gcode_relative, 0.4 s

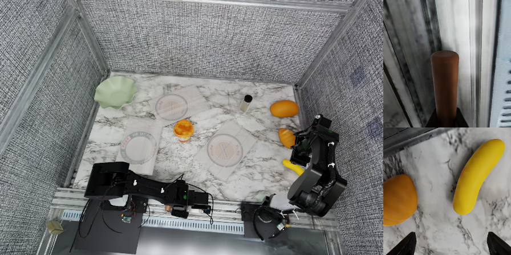R 249 -438 101, 12 -7 -99, -94 32 -13, 76. L 1 51 15, -1 -3 -100, -99 13 0, 17. Camera -139 26 983, 48 1 -87, 7 -100 2

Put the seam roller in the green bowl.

T1 G91 G1 X37.4 Y31.7 Z10.1 A-5.6 B-3.1 C20.2 S75.8
T2 G91 G1 X2.0 Y18.5 Z61.0 A1.8 B0.0 C0.9 S0.0
